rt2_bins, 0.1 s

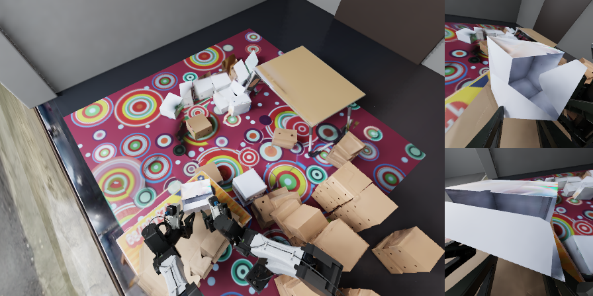R 316 -127 302, 88 -14 -46, -21 -97 -11, 66. L 359 -49 311, 28 -89 -37, -85 -40 33, 49. Camera 85 36 1260, 35 -37 -86, -72 -69 0

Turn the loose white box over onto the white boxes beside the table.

0 126 120 129 135 137 131 76 126 120 129 133 137 130 122
